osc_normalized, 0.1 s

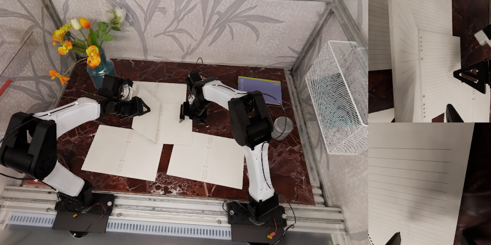R 366 -42 23, -3 31 -95, 2 -95 -31, 64. L 349 137 111, 42 -54 -73, -3 -81 58, 40. Camera -162 -43 860, 53 2 -85, 6 -100 2

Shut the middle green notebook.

[-0.001, 0.000, 0.009, 0.102, 0.007, 0.003, -0.33, 0.000, 0.000, 0.000, 0.005, 0.001, 0.003, 0.16]
